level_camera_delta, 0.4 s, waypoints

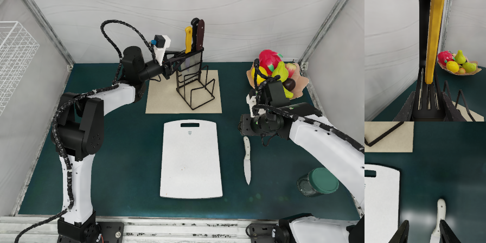R 202 601 319, -16 91 38, 99 16 4, 39. L -23 508 573, 85 0 52, 52 0 -85, 32. Camera 712, -3 87 50, 100 3 0

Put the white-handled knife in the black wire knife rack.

R525555457476516482501 L500500500500500500468
